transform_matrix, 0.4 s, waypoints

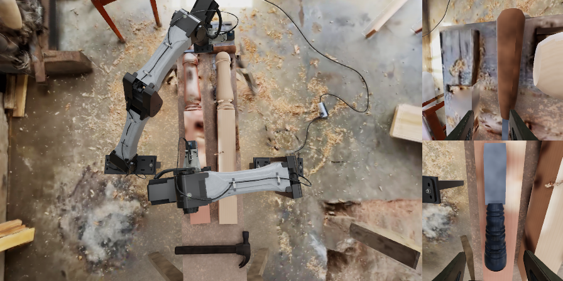R -32 36 145, 10 1 -100, 9 -100 0, 65. L 480 0 60, 33 -23 -92, -94 -8 -32, 42. Camera 4 1 860, 11 -3 -99, 2 -100 3
right matrix: 0.991 0.090 0.098 -0.032 0.090 -0.996 0.009 0.036 0.098 0.000 -0.995 0.145; gripper: 0.065
left matrix: -0.002 -0.945 0.328 0.480 -0.969 -0.079 -0.234 0.000 0.247 -0.318 -0.915 0.060; gripper: 0.042

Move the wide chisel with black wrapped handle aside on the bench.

right matrix: 0.990 0.093 0.103 -0.037 0.092 -0.996 0.010 0.026 0.104 -0.001 -0.995 0.110; gripper: 0.064
left matrix: -0.005 -0.961 0.278 0.474 -0.960 -0.073 -0.269 -0.008 0.279 -0.268 -0.922 0.048; gripper: 0.040
